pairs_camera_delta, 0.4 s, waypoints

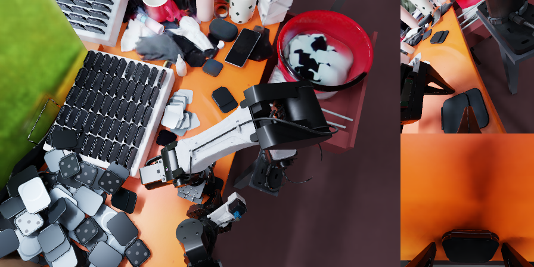R 7 141 748, 23 38 90, 36 -89 28, 78. L 44 163 706, 27 -64 72, 72 63 29, 0. Camera 770, 0 -29 -96

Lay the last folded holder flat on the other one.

R: position x=+4 y=+0 z=+4 rotation rx=+0.2 ry=+0.8 rz=-0.2 grip=-12 | L: rotation rx=+0.0 ry=-0.5 rz=-0.4
